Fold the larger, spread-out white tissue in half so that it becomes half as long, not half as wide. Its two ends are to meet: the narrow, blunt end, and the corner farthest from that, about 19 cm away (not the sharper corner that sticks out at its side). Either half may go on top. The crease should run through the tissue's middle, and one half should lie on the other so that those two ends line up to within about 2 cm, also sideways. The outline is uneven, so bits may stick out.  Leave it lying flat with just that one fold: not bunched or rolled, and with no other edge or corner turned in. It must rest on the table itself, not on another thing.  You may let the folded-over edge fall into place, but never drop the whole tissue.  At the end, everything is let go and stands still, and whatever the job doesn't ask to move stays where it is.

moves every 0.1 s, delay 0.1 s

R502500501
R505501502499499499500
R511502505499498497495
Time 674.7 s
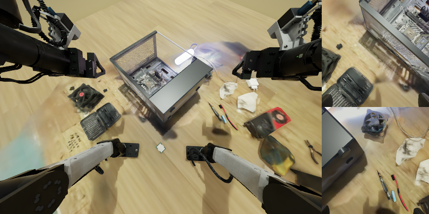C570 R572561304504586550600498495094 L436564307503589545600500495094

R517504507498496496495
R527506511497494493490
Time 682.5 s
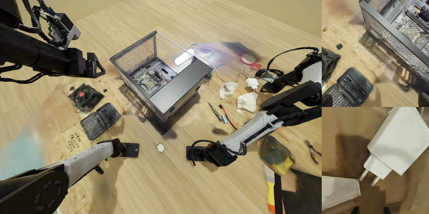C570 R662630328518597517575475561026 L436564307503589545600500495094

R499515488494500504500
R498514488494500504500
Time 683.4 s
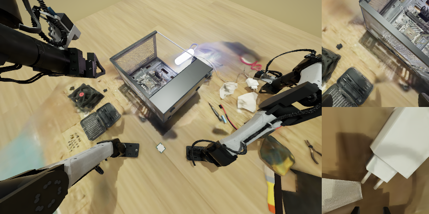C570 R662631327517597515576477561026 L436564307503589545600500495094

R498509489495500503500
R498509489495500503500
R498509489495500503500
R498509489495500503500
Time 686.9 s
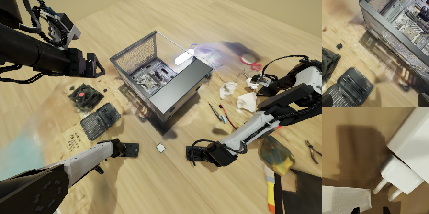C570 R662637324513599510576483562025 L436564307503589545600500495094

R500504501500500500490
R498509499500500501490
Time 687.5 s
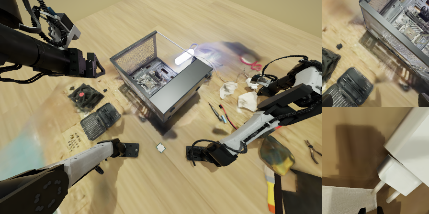C570 R662638325514598511576483562011 L436564307503589545600500495094

R497510498499500501495
R497510498499500501495
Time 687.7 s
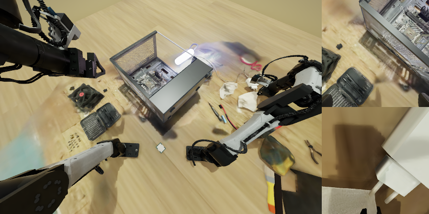C570 R663638325514598511576482562009 L436564307503589545600500495094

R496500498500500501495
R496491498500500500505
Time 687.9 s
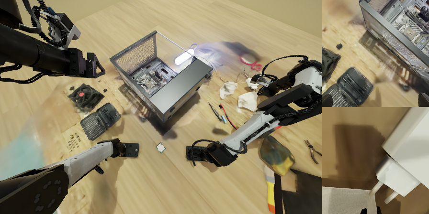C570 R663638325514598511576482562008 L436564307503589545600500495094

R496479497501500499500
R496467497503500497500
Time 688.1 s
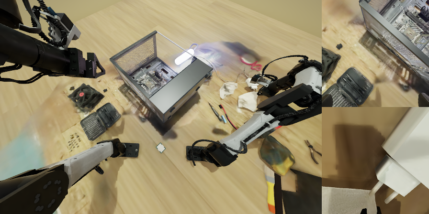C570 R663638325514598511576482562008 L436564307503589545600500495094

R495462496504500496500
R495457496505500495500
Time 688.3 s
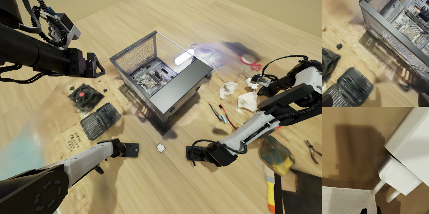C570 R662637324513599510576483562008 L436564307503589545600500495094

R500459501506500493500
R503464504506500493500
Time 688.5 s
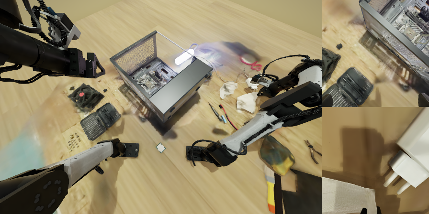C570 R660635322512599509576484563008 L436564307503589545600500495094

R505472505505500494500
R504477504504500495500
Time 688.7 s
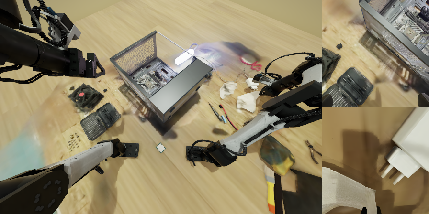C570 R660632322514598511576483562008 L436564307503589545600500495094

R504478504504500495500
R504478504504500495500
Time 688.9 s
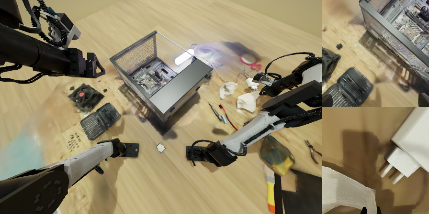C570 R660632322514598511576483562008 L436564307503589545600500495094

R504478504504500495500
R504478504504500495500
R504478504504500495500
R503478504504500495500
R503481504504500496500
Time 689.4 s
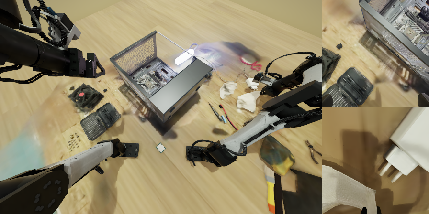C570 R660631323515598511576481562008 L436564307503589545600500495094

R502488503503500497500
R500498502
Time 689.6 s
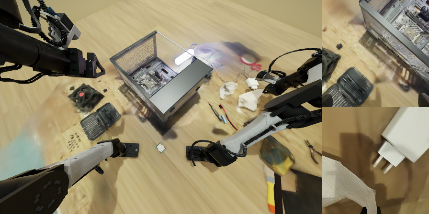C570 R661627323518597514575478562008 L436564307503589545600500495094

R499502501
hold
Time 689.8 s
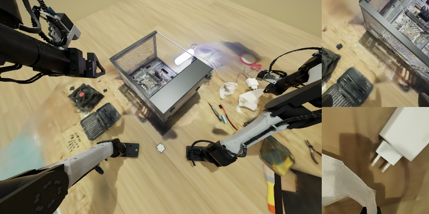C570 R661627323518597514575477562008 L436564307503589545600500495094

R500499502
R500499502
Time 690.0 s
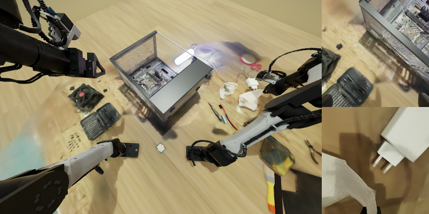C570 R661627323518597514575478562008 L436564307503589545600500495094

R500499502
hold
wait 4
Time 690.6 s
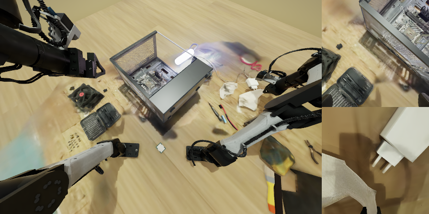C570 R661627323518597514575477562008 L436564307503589545600500495094

hold
hold
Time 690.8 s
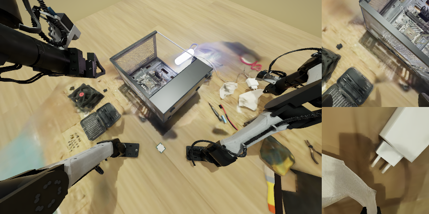C570 R661627323518597514575477562008 L436564307503589545600500495094

R499498501
R499498501
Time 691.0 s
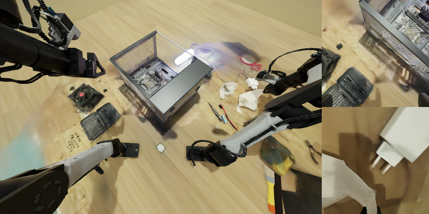C570 R661627323518597514575477562008 L436564307503589545600500495094

hold
hold
hold
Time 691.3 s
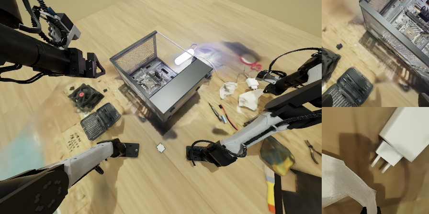C570 R661627323519597514575477562008 L436564307503589545600500495094

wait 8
R498492499503501497500
R496484499506501493500
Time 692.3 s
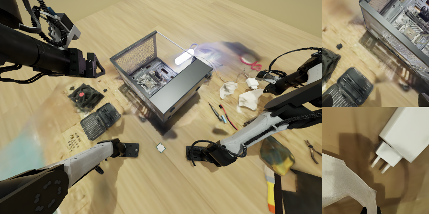C570 R661627323519597514575477562008 L436564307503589545600500495094

R492468498509502488500
R493453501513503483500
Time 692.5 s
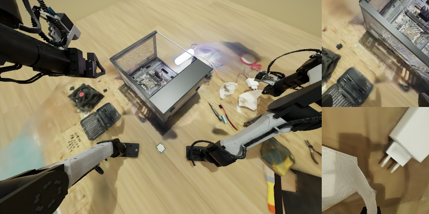C570 R657626321519597515575476562008 L436564307503589545600500495094

R489452498513504484500
R486457494511504487500
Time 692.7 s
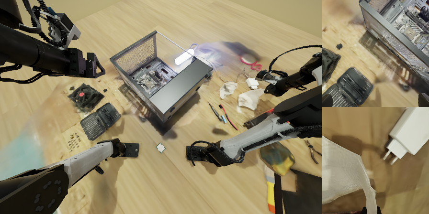C570 R654618319526595519573468560008 L436564307503589545600500495094

R487475491507505492500
R490491491504505496500
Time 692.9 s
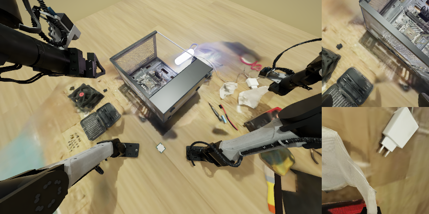C570 R650610318532592525571460558008 L436564307503589545600500495094

R493501493502504498500
R495505495501504499500
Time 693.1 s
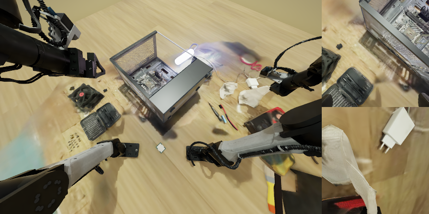C570 R647608316534591526571458556008 L436564307503589545600500495094

R496503496501503499500
R498499498502503498500
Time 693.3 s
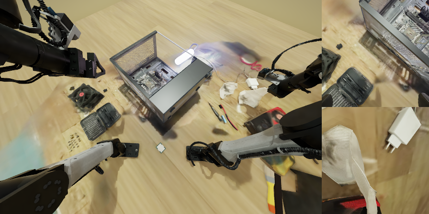C570 R645609314533591525572459556008 L436564307503589545600500495094

R498498498502503498500
R498499498501503498500
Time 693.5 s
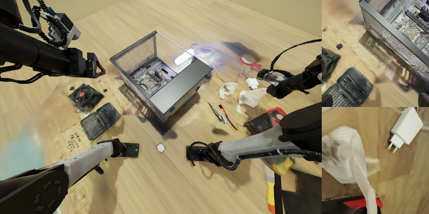C570 R644609313534591525572458555008 L436564307503589545600500495094

R498501498501503498500
R499502498501503499500
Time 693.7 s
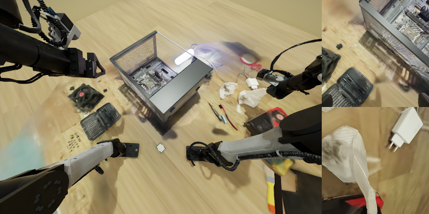C570 R643609312534591525572458555008 L436564307503589545600500495094

R501502500
R504501501
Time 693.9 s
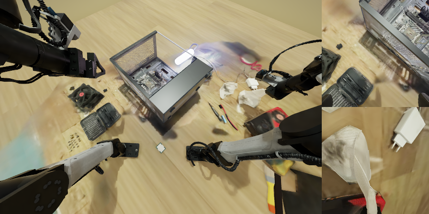C570 R642609312534591525572458555008 L436564307503589545600500495094

R505501502
R504502502
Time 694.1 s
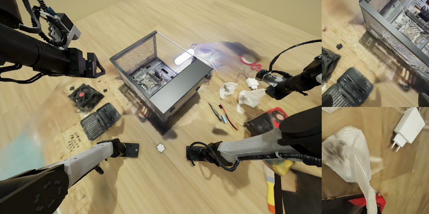C570 R642609312535591525572458554008 L436564307503589545600500495094

R504501502
R504502502
R504501502
R504501502
R504501502
R504502502
R504502502
R504502502
R503502501
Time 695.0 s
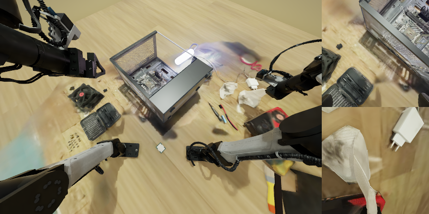C570 R642609312535590525572457554008 L436564307503589545600500495094

R503502501
R503502501
R503502501
R503502501
R503502501
R503502501
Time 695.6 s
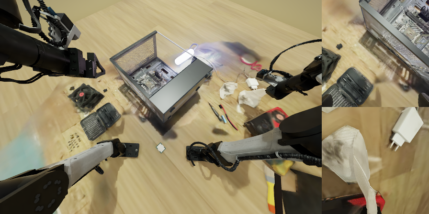C570 R642609312535590525573457554008 L436564307503589545600500495094

R502502501
R501503501
